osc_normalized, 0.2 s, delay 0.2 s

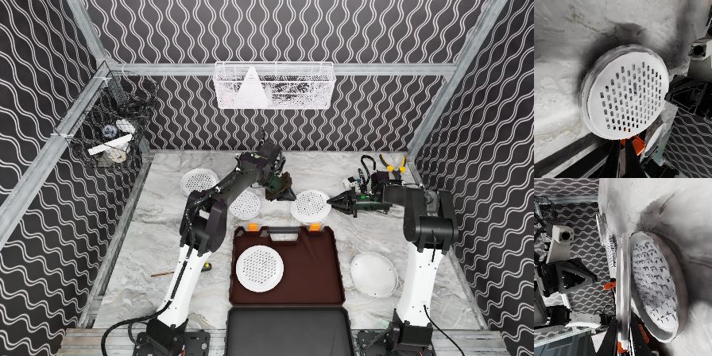R 438 -182 58, 16 95 -28, -11 -26 -96, 12. L 441 -42 92, -3 -68 -73, 7 -73 68, 8. Camera -123 48 879, 64 0 -77, 0 -100 0

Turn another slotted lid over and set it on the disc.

[-0.011, -0.047, -0.008, -0.008, 0.004, 0.000, 1.00, -0.010, -0.023, -0.001, -0.001, -0.004, -0.003, 0.87]
